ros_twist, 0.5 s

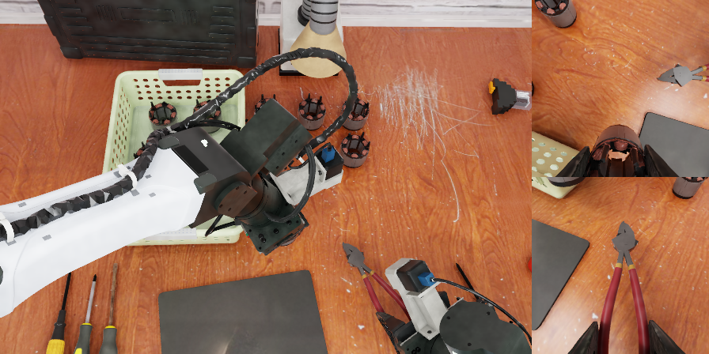R 160 -176 62, 62 40 -68, 55 -84 0, 41. L 275 -28 101, 16 -39 -91, -88 -47 4, 48. Camera 1 10 732, 48 -2 -88, -1 -100 2

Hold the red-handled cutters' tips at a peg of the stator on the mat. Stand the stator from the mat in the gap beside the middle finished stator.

right_twist: {linear: {x: -0.030, y: -0.001, z: -0.011}, angular: {x: 0.00, y: 0.09, z: -0.56}}
right_gripper: {position: 0.035}
left_twist: {linear: {x: 0.169, y: -0.024, z: 0.000}, angular: {x: -0.01, y: 0.02, z: -0.03}}
left_gripper: {position: 0.041}
